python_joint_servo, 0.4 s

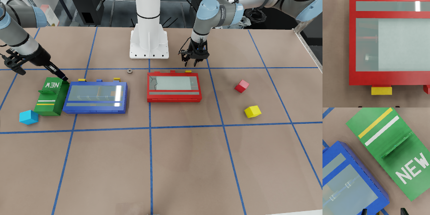R joints 44 -98 119 -71 122 99, 351 -441 128, -3 8 -100, -65 -76 -4, 52. L joints -17 -101 -122 -92 -100 -76, 246 239 90, 1 0 -100, -4 -100 0, 52. Camera 803 7 704, -41 7 -91, 5 100 5
right.servo_j([0.765, -1.718, 2.081, -1.247, 2.128, 1.723])
right.gripper.move(0.052)
left.servo_j([-0.291, -1.758, -2.136, -1.600, -1.749, -1.320])
left.gripper.move(0.052)

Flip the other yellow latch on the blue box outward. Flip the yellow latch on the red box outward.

right.servo_j([0.509, -1.703, 2.137, -1.290, 1.909, 1.273])
